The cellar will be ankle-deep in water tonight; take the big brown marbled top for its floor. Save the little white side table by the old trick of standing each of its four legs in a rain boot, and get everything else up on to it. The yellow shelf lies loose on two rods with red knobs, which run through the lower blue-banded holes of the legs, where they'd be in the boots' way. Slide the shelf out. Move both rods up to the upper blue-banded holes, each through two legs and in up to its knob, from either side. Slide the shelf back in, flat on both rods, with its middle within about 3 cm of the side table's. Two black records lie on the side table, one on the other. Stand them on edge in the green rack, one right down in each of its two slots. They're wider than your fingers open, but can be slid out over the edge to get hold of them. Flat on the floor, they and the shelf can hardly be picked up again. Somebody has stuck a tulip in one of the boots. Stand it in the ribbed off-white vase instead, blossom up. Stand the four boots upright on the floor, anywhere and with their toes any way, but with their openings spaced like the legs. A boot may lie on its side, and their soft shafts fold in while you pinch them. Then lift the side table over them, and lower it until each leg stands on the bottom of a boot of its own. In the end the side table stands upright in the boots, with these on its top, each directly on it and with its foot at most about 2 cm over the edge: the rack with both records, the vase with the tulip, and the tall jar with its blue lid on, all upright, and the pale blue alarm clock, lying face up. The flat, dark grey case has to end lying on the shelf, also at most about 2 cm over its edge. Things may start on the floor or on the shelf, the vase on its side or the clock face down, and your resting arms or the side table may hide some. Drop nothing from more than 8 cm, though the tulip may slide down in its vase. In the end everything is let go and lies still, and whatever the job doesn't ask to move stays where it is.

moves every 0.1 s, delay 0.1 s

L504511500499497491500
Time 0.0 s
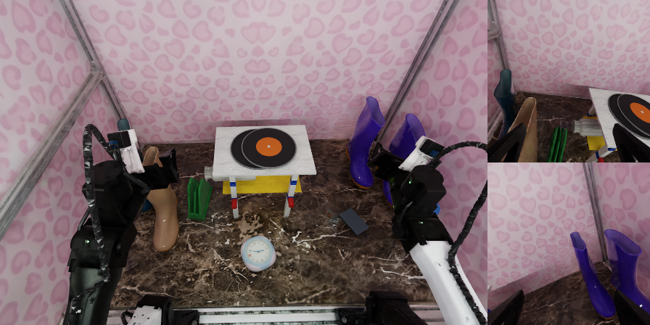C550 R603636371522507597591533477093 L446618355508519598598478496093

L508522501499495482500
L517542501496494473500
L520549500496493468500
L522548498496493463500
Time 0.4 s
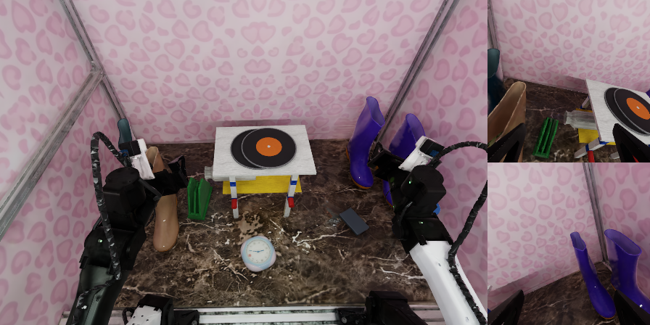C550 R603636371522507597591533477093 L452630356512525596593464498093

L521547499495492460500
L519544499494492457494
L519542499493493456494
L516537499493493455494
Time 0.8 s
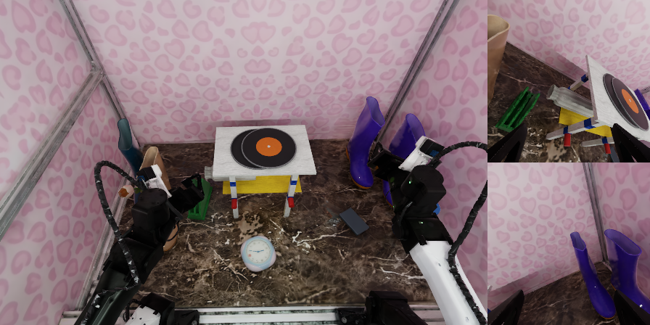C550 R603636371522507597591533477093 L461650354519531593575434507090

L516532499493494455500
L516525500494496454500
L517520501495498454500
L517517511496499456495
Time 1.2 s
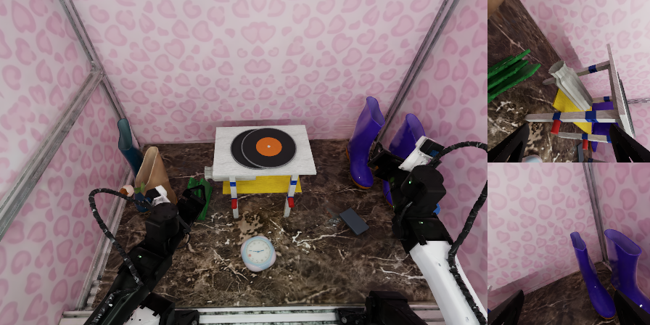C550 R603636371522507597591533477093 L465665353526533591543412520086

L518515520497499458495
L514510534498499467500
L513511542498500475500
L509502547501500484500
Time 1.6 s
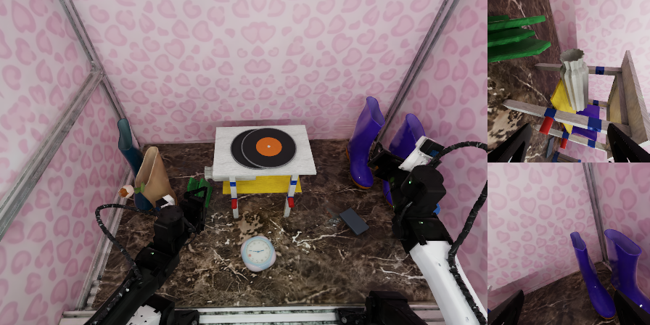C550 R603636371522507597591533477093 L469676359534531589510405529082

L508494548503500489500
L506481546506500493500
L504478543507500495500
L502483527506500497500
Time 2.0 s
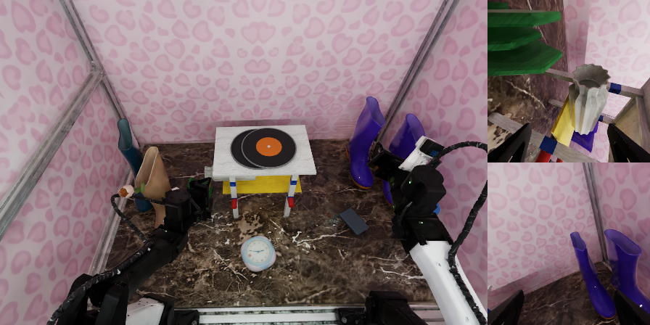C550 R603636371522507597591533477093 L471682373535534587502406535082

L501489514504500498500
L501490506503500498500
L500491505503500499500
L500491505503500499500
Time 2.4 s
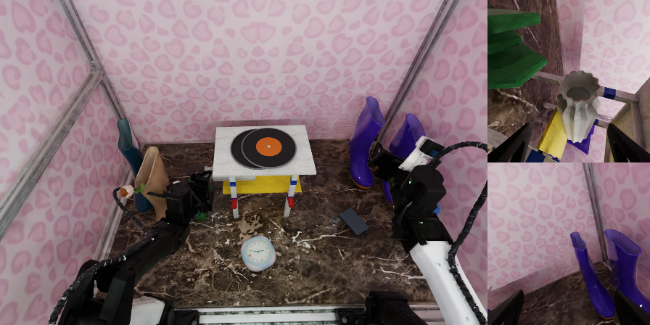C550 R603636371522507597591533477093 L471680377535532588501406534082

L500491505503499499500
L500493504
L499496503
hold
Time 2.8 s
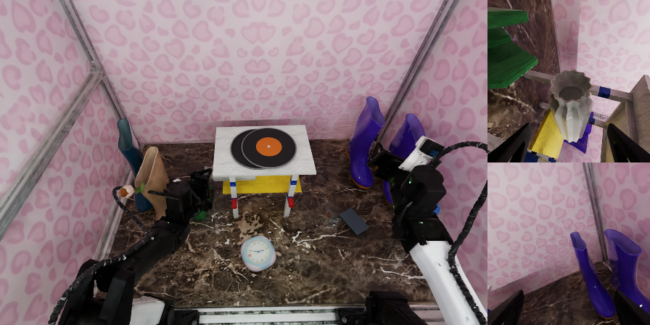C550 R603636371522507597591533477093 L472678378536529589500405531082

hold
hold
hold
L502501511501499500500
L505501521502498499500
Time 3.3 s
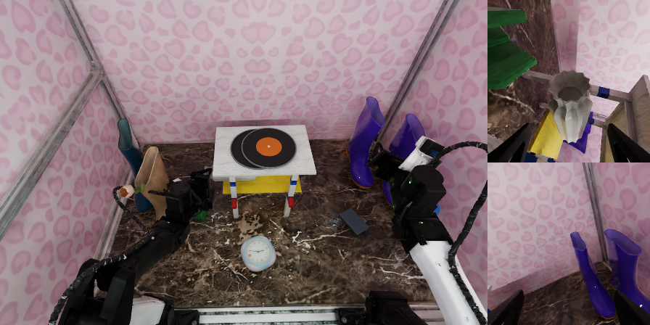C550 R603636371522507597591533477093 L472678379536529589500405531082

L508504527
L509505526
L508504521501499500500
L507504517
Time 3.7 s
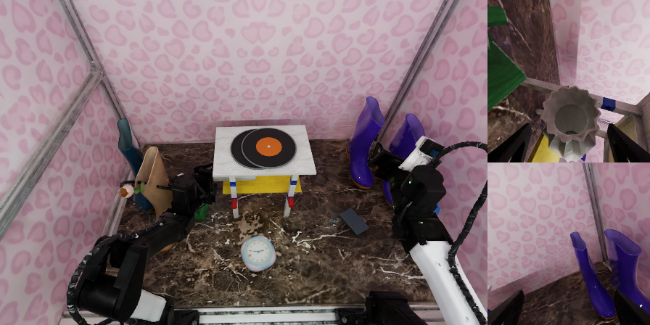C550 R603636371522507597591533477093 L473681387535529589499405532082

L506501509
L504501504
L503501500500500501484
L502500500500500501484
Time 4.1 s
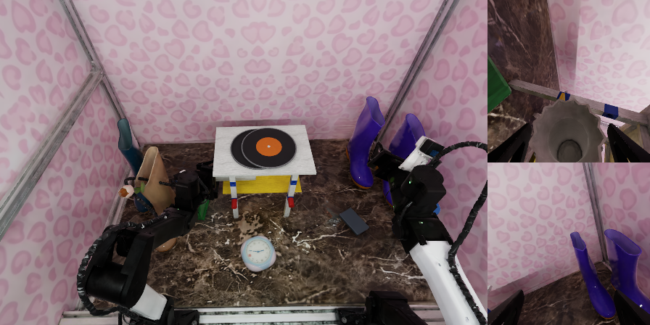C550 R603636371522507597591533477093 L474681390535529589499405531078

L502501499500500501492
L502502499
L502502499
L501502499
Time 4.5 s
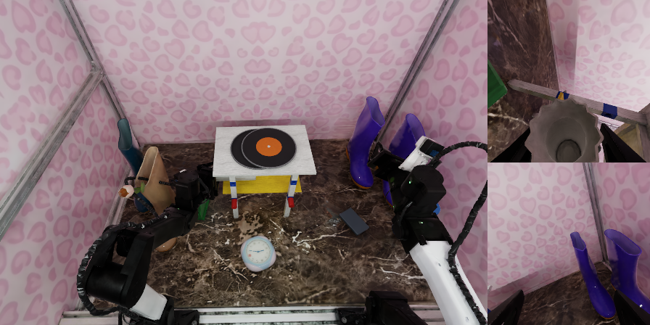C550 R603636371521507597591533477093 L475681391535528589499405531067

L500502499499500501460
L500502499499500501460
L500501500500500500460
L500501499500500501460
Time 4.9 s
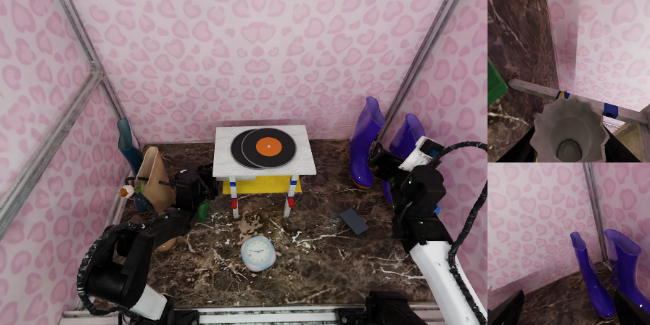C550 R603636371521507597591533477093 L475681390535529589499405531061

L500501499500500501460
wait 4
L497497498498500501490
L495492497497500501490
L493483498498500501490
L491474499501500500490
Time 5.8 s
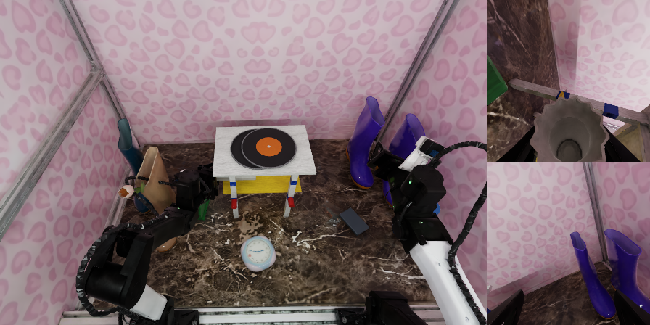C550 R603636371521507597591533477093 L475681390534530589500405532061

L493475500
L494477501503500498490
L497478502504501497490
L497478502505501497490
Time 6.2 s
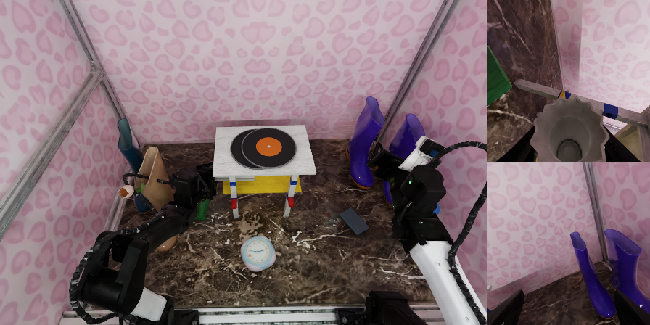C550 R603636371521507597591533477093 L474680389533534588502406535061

L498478502505501497490
L498478502505501497490
L499479502505500497490
L500479503506500496490
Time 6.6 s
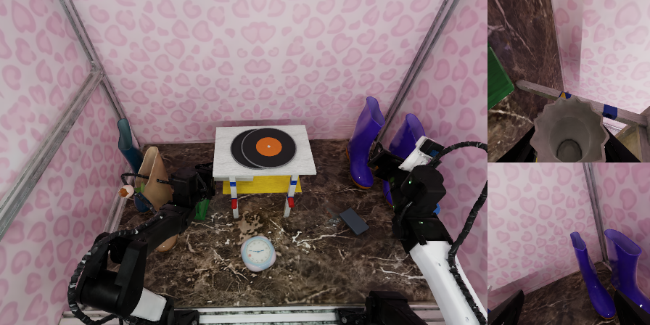C550 R603636371521507597591533477093 L473680389533535588503407536061

L502481503506501496490
L503485503505501497490
L502489503504500497490
L502491502503500498490
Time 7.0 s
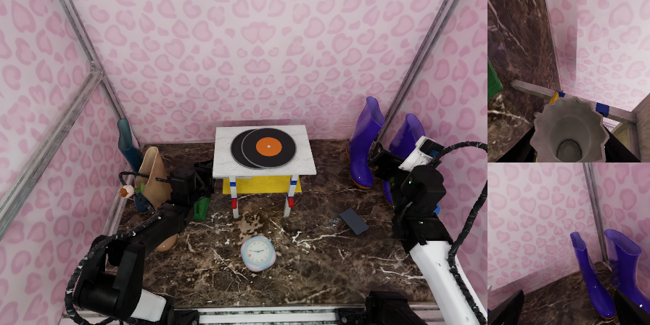C550 R603636371521507597591533477093 L472677390534532589502406533061

L501494502
L501497501
hold
hold
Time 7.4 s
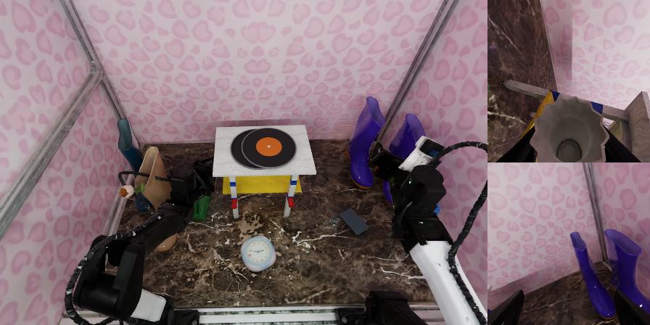C550 R603636371521507597591533477093 L473675390534529589500405531061

hold
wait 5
L496502501496501507490
L491503502492502513490
L487497505492503517490
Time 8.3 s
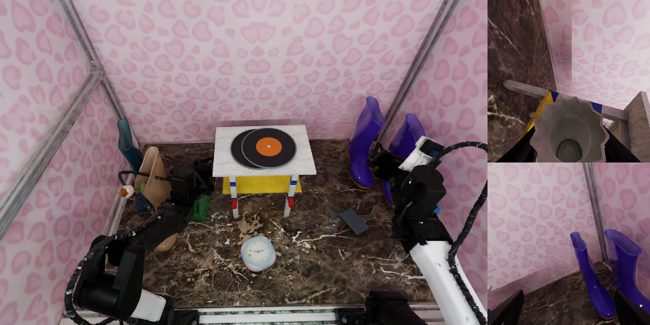C550 R603636371521507597591533477093 L473674391534530589502405532061

L484495505492503519490
L483496503492503519490
L485498502491503519490
L485499501491503519490
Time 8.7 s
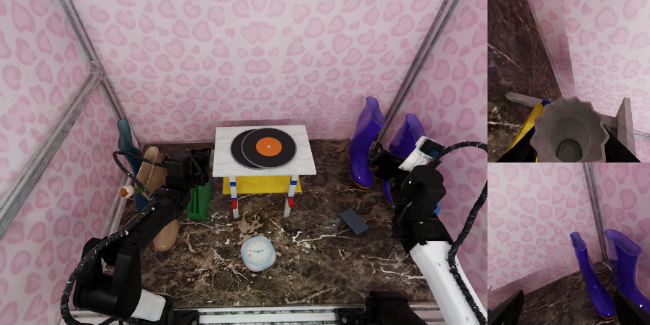C550 R603636371521507597591533477093 L469667395530536588516407533061

L485500501492503520490
L485502500493504520490
L484506500493504520490
L485509498493504521490
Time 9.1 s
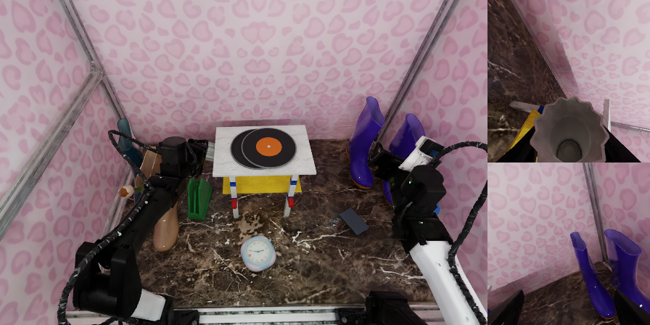C550 R603636371521507597591533477093 L466659396528540587531410532061

L486509498494505521490
L486508494496506524490
L485505492499508526490
L486504486503509527490
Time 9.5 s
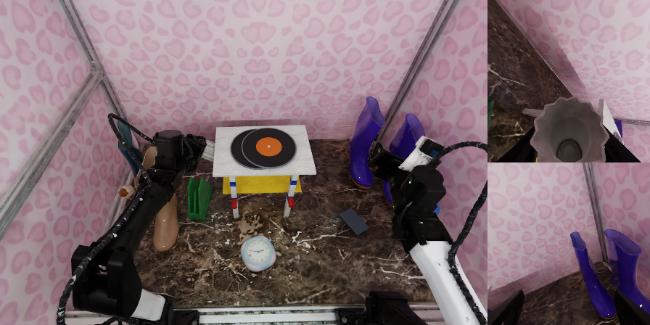C550 R603636371521507597591533477093 L463656396525544586548417528061

L488500480506511527490
L489499474508512526490
L491504471508513525490
L492510472508513525490
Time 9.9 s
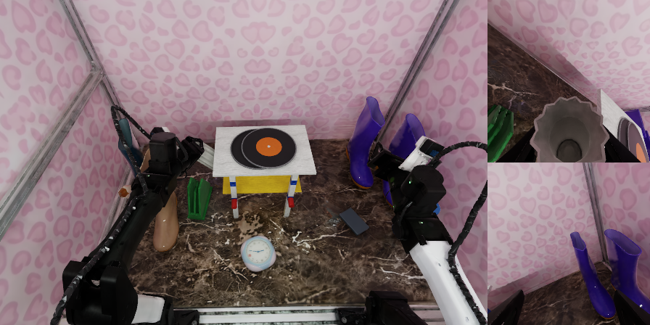C550 R603636371521507597591533477093 L460652391523541588568428516061

L494512473508514525490
L496511473509515524490
L496508473509515524490
L497508473510515524490
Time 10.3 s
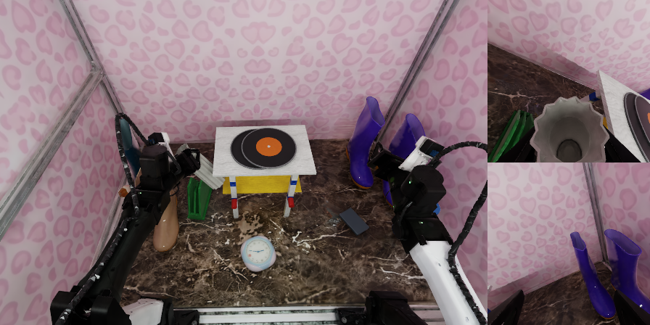C550 R603636371521507597591533477093 L458652381526538589582443500061

L498509472509515524490
L499515470509515525490
L500520468508515525490
L502531463506513525490
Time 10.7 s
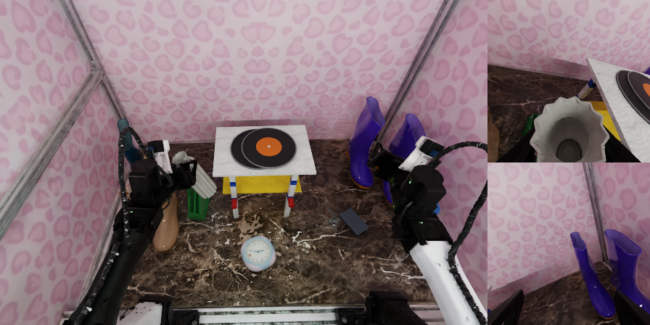C550 R603636371521507597591533477093 L457650372530532590591463483061

L503539459504512524490
L506548458501509522490
L508554459498506519490
L511561461495504517490
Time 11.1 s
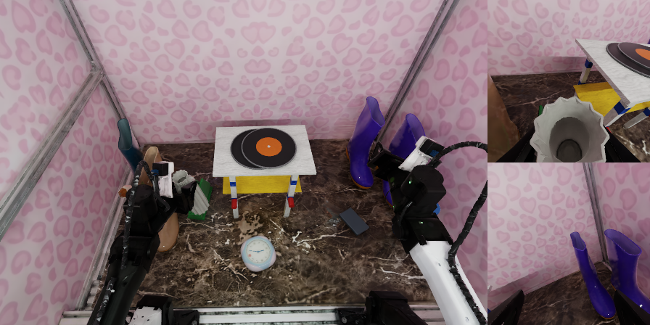C550 R603636371521507597591533477093 L458656359533529590594483471061

L509565463493502516490
L506563469493500514490
L505560474494500513490
L501557483494499510490
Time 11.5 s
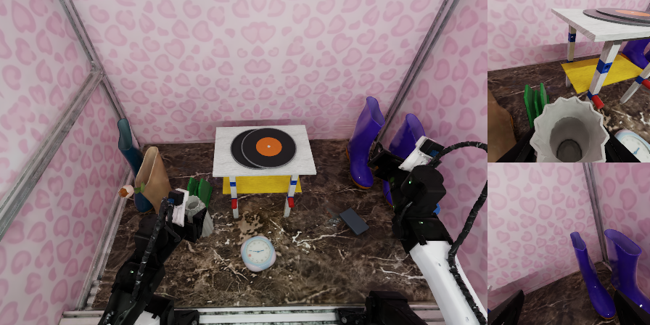C550 R603636371521507597591533477093 L464669346537532587593493463061

L498555490494499509490
L494541497494498507490
L494527501496498506490
L495514502498498505490
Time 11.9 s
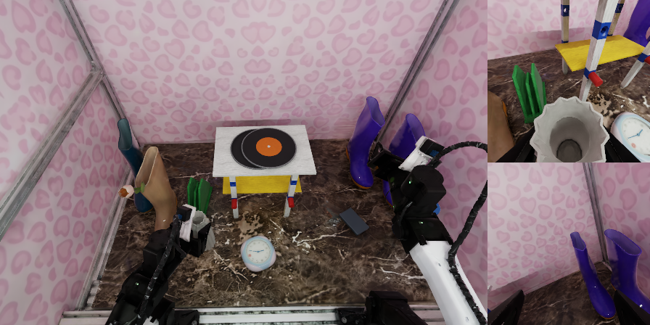C550 R603636371521507597591533477093 L466681342538536585592495462061

L496512502498498505490
L496513502498498505490
L496514502498499505490
L496513501498499504490
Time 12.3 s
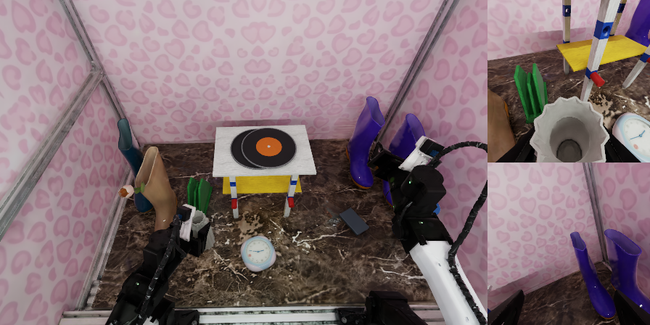C550 R603636371521507597591533477093 L465681342536536586593496463061

L498511500498500503490
L498506500
L499502500
hold
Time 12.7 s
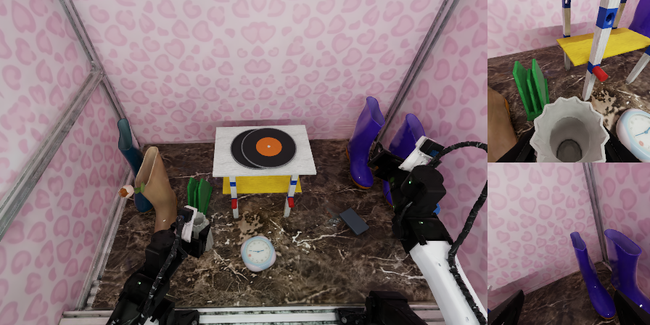C550 R603636371521507597591533477093 L465684342535538586593498462061

hold
hold
L500506501501500500490
L501512501502500500490
L500515501
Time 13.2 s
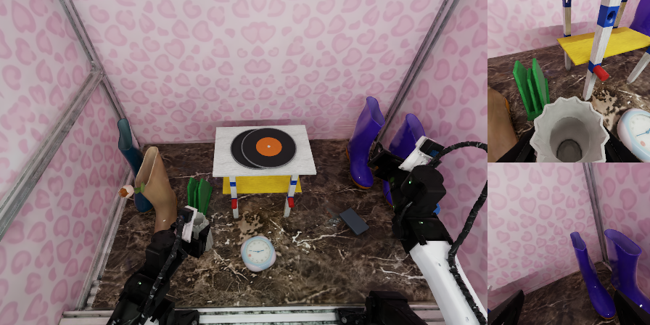C550 R603636371521507597591533477093 L465685342535538586593499463061

L500512501
L501506501
L501503501502500499490
hold
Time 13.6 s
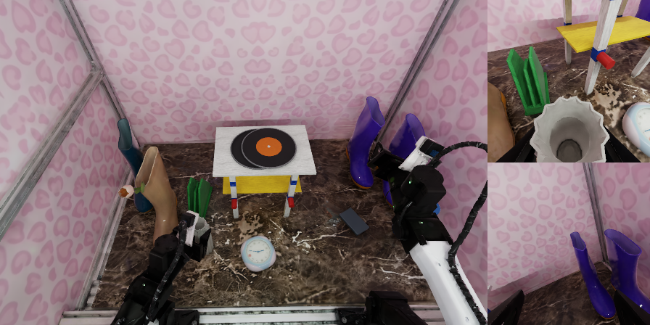C550 R603636371521507597591533477093 L465691342535539585593499463061

hold
hold
hold
L501501500500500500522
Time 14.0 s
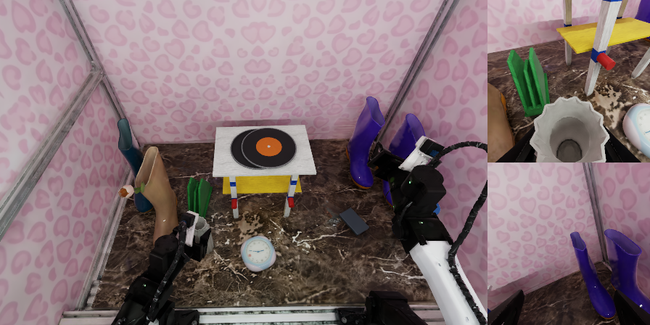C550 R603636371521507597591533477093 L465691342535538586593499463061

L501501500500500500522
L501501500500500500520
L500507497
L500510496496501501500
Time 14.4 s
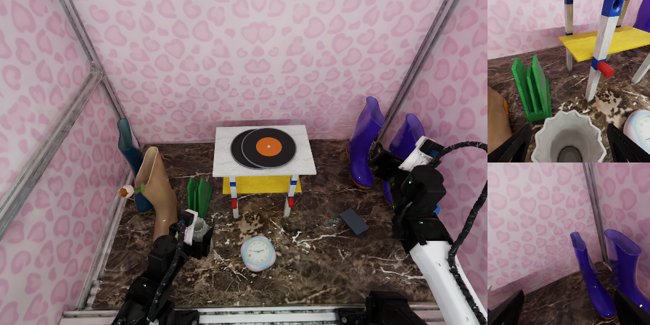C550 R603636371521507597591533477093 L465688343534534588593500464081

L500511496495501501500
L499511496496501501500
L500510496496501501500
L497505487493501502500
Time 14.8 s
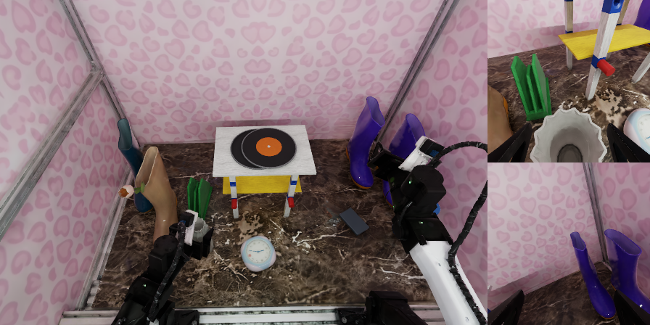C550 R603636371521507597591533477093 L465690343534535587593500464081

L493498479491501503500
L492477478494500503500
L493458481497501501500
L498447489499502501500
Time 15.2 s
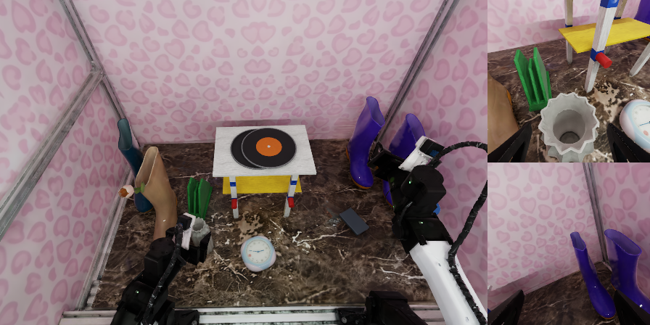C550 R603636371521507597591533477093 L463686338534539586593500463081

L502445493499504501500
L512443506498507502490
L520442516497511504490
L526442526496513505485
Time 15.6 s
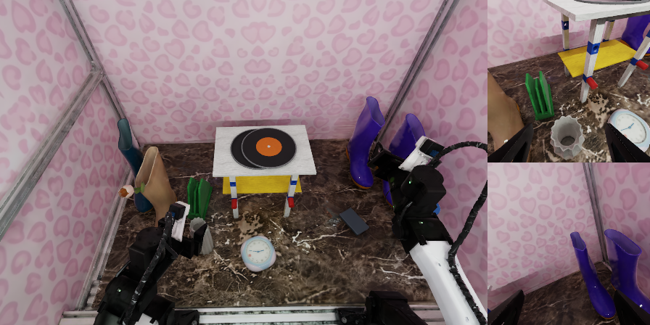C550 R603636371521507597591533477093 L464667337537539584592500460075

L528442529497514504490
L529444534499514503485
L530448538499515503489
L531455544499515503484
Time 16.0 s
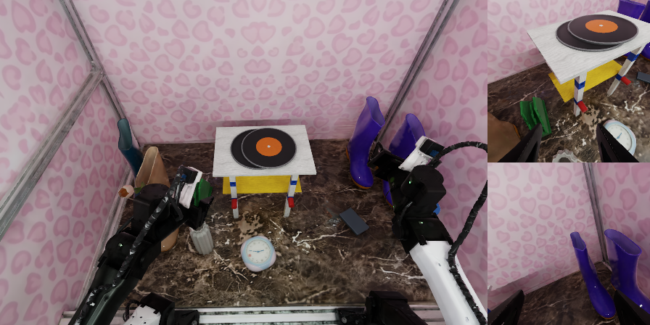C550 R603636371521507597591533477093 L473648349545544577586501449056

L533461548499515503489
L533471551498515502485
L533474552499515502490
L532481555500515501485
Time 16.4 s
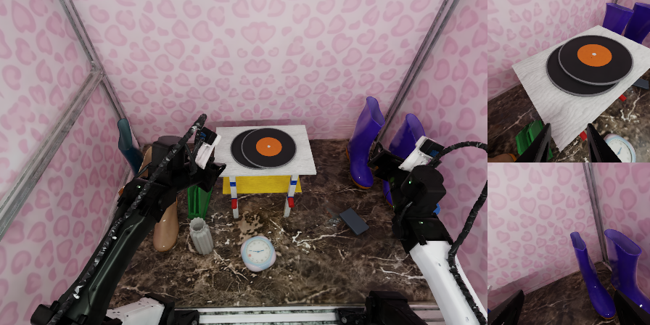C550 R603636371521507597591533477093 L484638367553550569579502438036

L532489557500515501489
L531501557499515501484
L530507557498515500489
L527515555498514500488
